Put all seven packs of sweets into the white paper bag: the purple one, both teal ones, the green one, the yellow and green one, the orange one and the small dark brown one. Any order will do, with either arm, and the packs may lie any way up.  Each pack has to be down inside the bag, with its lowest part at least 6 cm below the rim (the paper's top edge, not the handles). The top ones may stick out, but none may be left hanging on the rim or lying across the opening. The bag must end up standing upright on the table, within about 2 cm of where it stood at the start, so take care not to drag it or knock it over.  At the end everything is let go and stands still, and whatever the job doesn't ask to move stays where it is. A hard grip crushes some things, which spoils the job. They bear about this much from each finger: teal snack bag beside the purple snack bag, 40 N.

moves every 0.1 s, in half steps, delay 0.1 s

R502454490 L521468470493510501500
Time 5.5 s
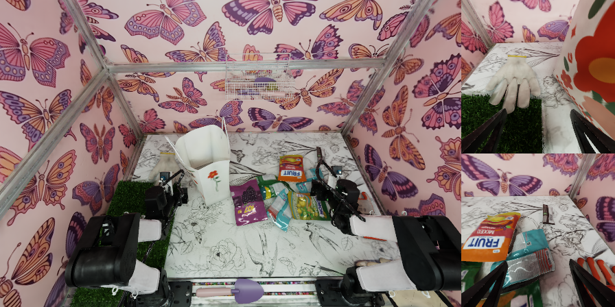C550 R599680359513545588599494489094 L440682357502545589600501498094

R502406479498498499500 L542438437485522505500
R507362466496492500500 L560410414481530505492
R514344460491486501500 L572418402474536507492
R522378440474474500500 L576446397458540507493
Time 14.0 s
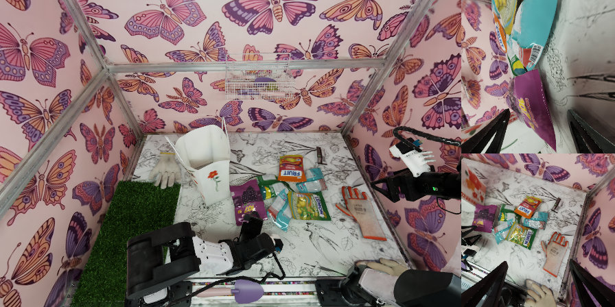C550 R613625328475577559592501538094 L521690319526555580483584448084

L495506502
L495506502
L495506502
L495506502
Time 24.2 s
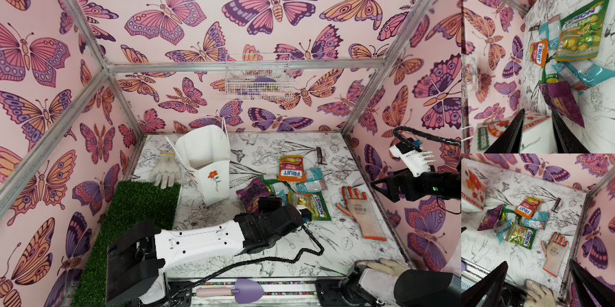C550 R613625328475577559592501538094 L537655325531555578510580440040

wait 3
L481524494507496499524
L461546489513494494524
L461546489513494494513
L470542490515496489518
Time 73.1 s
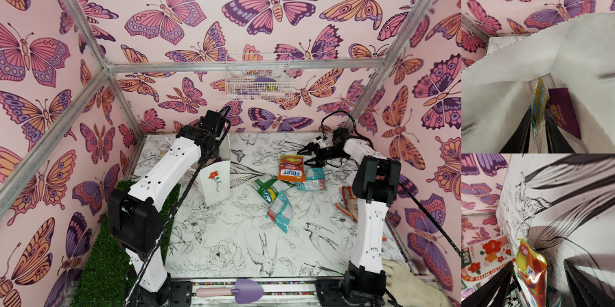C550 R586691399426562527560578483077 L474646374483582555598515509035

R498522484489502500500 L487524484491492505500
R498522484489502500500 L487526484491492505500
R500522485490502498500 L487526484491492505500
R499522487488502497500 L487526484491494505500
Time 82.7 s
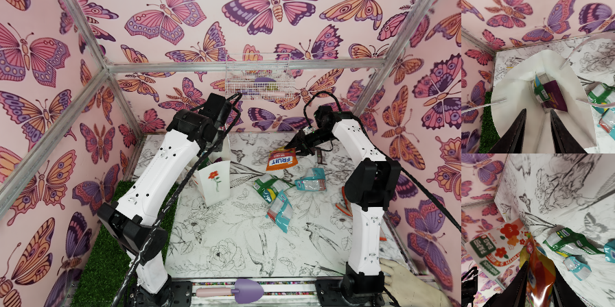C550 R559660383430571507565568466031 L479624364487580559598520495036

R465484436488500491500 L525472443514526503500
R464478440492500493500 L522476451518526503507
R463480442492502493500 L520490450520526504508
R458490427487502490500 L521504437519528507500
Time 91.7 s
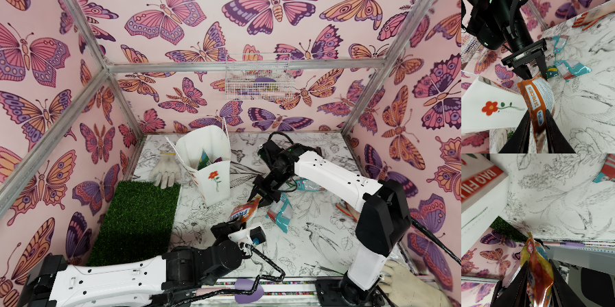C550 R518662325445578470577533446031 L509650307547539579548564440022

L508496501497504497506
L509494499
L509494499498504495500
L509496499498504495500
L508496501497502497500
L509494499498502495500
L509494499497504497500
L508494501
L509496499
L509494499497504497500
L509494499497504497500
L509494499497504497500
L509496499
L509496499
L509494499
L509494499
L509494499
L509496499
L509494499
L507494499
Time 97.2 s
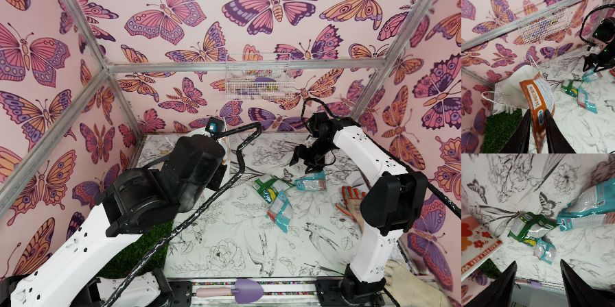C550 R568662364473596508591528469066 L489596330518551584593520468021

R566528567527494476500 L468480537484480491500
R575530575529494475500 L463474550483476489500
R563526564525496480500 L472480538487482490500
R567526564526496478505 L472500538483482493500
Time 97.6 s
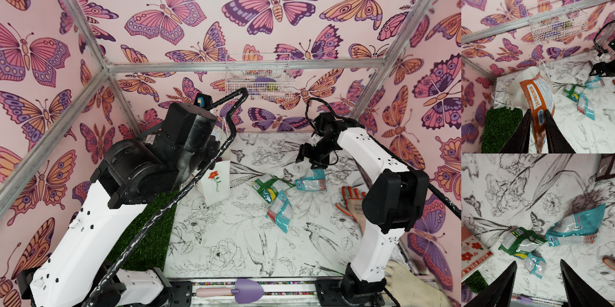C550 R578666372481596519594523475066 L483590339511557582597512478021

R568524568528496479505 L471512540479482494500
R575526577531494476500 L468514554480478492500
R564522567527496481500 L477516542483482495500
R565524569528496479500 L482534534480484496500
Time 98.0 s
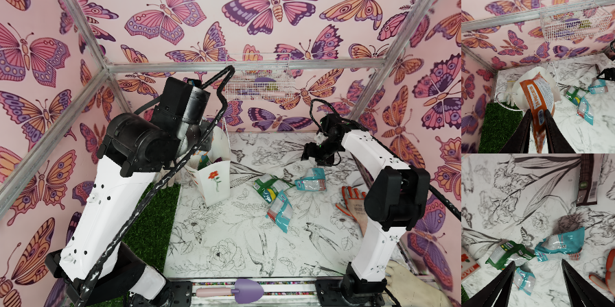C550 R587670379487595528596519480071 L479591348506564576599507487021

R566524572530496478500 L485544533480482496500
R572526578533496477500 L479554541478478496500
R563522568528498479500 L484546535484480498500
R566520572530498480500 L487550532484482498500
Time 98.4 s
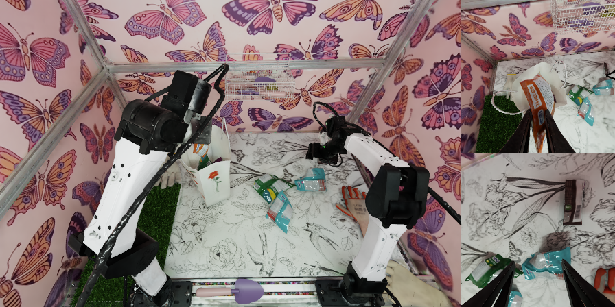C550 R596676386492593536598514484071 L476599354500573569600505494021

R567522574532498478500 L491554529484482498500
R574526579533498477500 L487564533481480499500
R563520568528500479500 L491558529485482500500
R563524568530500480506 L491564527481482503500
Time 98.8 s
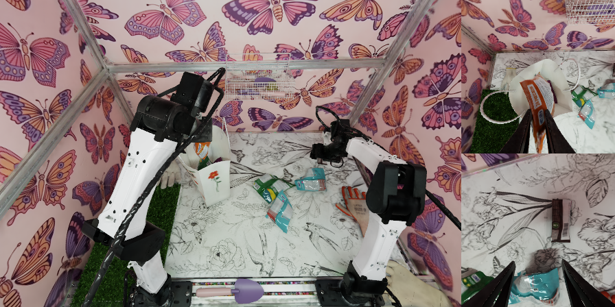C550 R603680393497590544599510487071 L476605358498577563600503500021

R562526570532498480506 L492566525481482503500
R569532575534498479500 L489572528481480503500
R560524565529500481500 L489560522485484505500
R543506549524502484500 L487566521483482506500
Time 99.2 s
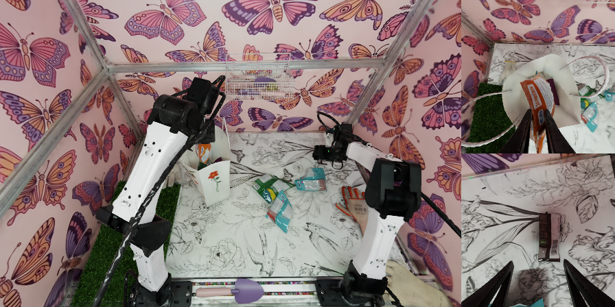C550 R610688399501585552599505490076 L475615363493583556600504507021

R526486538520502488500 L488576525481480505500
R519478533517504490500 L487566521483482506500
R515480527514504493500 L484572517483482506500
R514482523514504493500 L482572512482484508500
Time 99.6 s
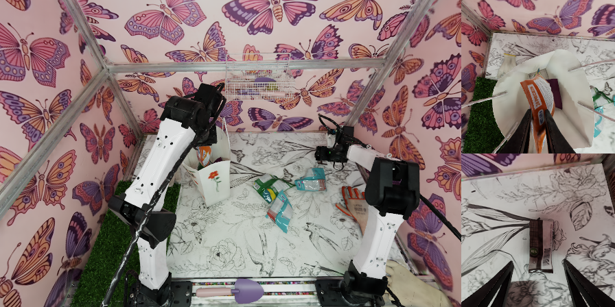C550 R614689402503583555600503491076 L475625367488587547599506513021

R513484522512504492500 L484556507484486507500
R513484522511504494500 L483556510485486505500
R513484520511506494500 L482556508485486505500
R513484520511506494500 L481552505486486507500
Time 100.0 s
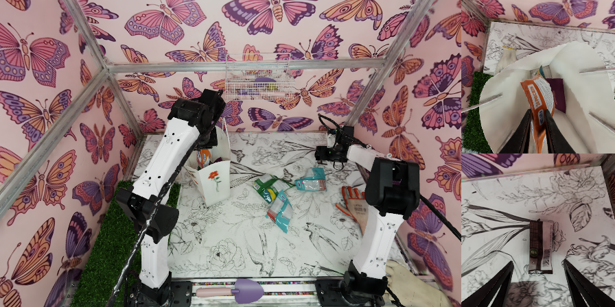C550 R614689402503583556600502491076 L473632369486590541598508517021

R513484520511506494500 L484542502489490506500
R513484520511506494500 L487540501489490506500
R513484520511506494500 L486536499489492506500
R510486517510504496500 L486538499489492506500
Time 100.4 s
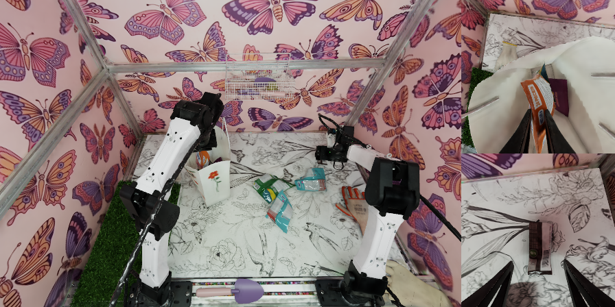C550 R614689403504582557600501491076 L472636370484592537598509520021

R507490514508504497500 L486540499488492508500
R503494508 L486540497488492508500
R503498503 L488540497489492506500
L486540497489492506500
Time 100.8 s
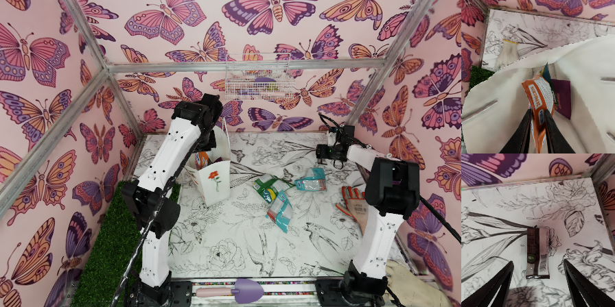C550 R615687404506580560599500490076 L471639370483592534597510522021

L489534496489492506500
L491528496491494507500
L493526495491496505506
L494520493493496506526
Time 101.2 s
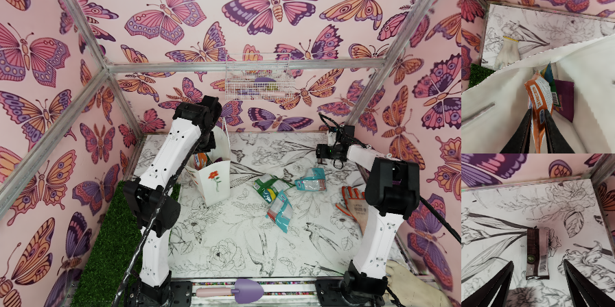C550 R615687405506580560599500490076 L470642371482593532597511524020

L492516493493496506526
L493516491493496506515
L491516490493496506500
L491516490493496506500
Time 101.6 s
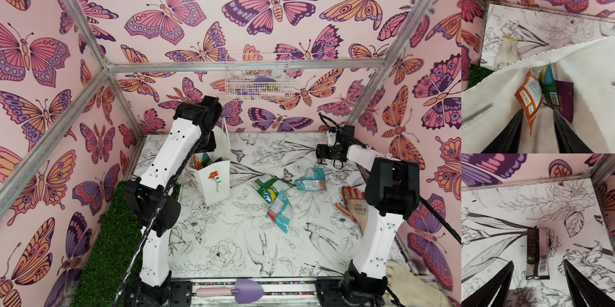C550 R615687404506580560599500490076 L470642371482593532597510524045

L491516490493496506500
L492516488491496507500
L490518487491496507500
L492516488491498507500
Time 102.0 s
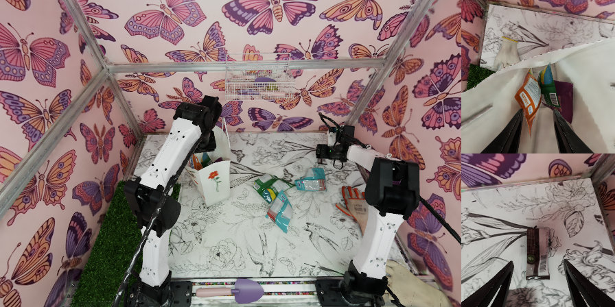C550 R615687404506580560599500489076 L470642371482593533597510524045

L492516488493498508500
L492516488493498508500
L492516488493498508500
L491514490493498506500
L491514490493498506500
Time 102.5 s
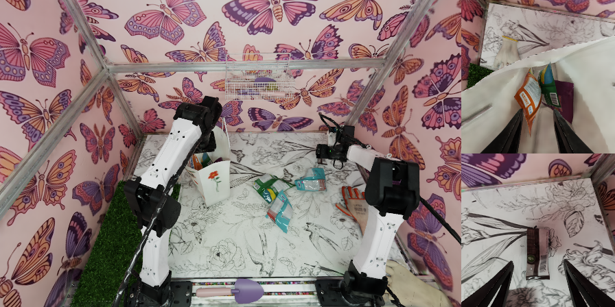C550 R615687404506580560599500489076 L470642371482593532596511524045

L493510491493498506500
L492508493495498507500
L492508493495498507500
L492508493495498507500
L492508493495498507500
L492508493495498507500
L492508493495498507500
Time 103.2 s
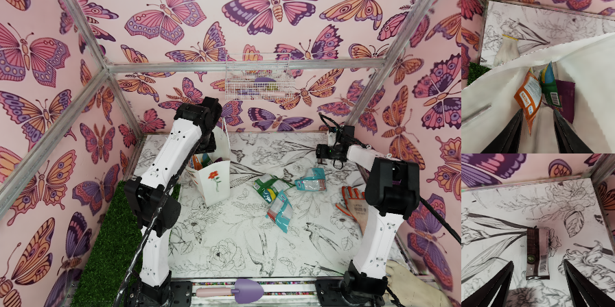C550 R615687404506580560599500489076 L470643371481593531596511525045

L493506495496500505500
L497506497
L499504497
hold
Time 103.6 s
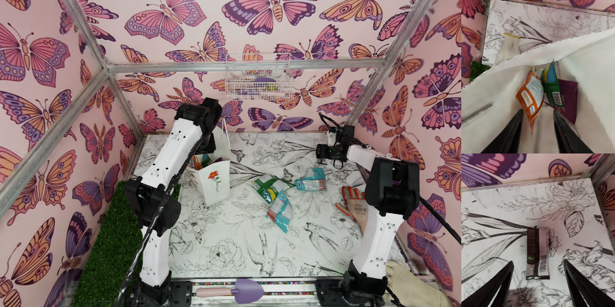C550 R615687404506580560599500489076 L469643370480593530596513525045

hold
hold
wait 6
R499520504
R498536506
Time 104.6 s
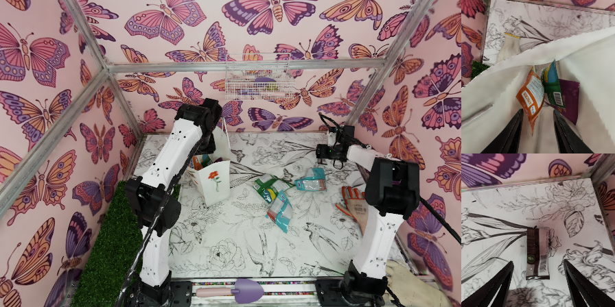C550 R615687405506580560599500489076 L469644370479593529596514525045

R497548507
R497548507
R496542505
R498530506
